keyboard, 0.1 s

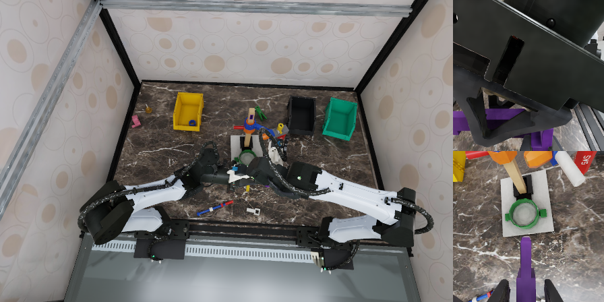R 126 766 334, -13 79 61, 98 21 -7, 30. L 92 772 296, 98 21 -6, -9 13 -99, 14. Camera 978, 0 89 47, 100 0 0

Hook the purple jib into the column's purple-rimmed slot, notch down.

R> d6 r10 s9 e1 l1 L> x14
